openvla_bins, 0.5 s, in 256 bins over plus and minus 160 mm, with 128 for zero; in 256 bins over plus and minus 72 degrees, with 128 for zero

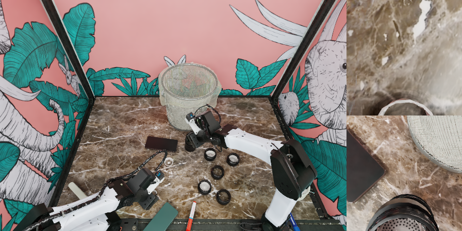R 94 102 926, -37 13 92, 81 -45 39, 53. L -98 345 845, 30 38 88, 69 55 -47, 63. Camera 890, 0 -64 -77

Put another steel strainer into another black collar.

128 128 128 128 128 128 33 128 128 128 128 128 127 0
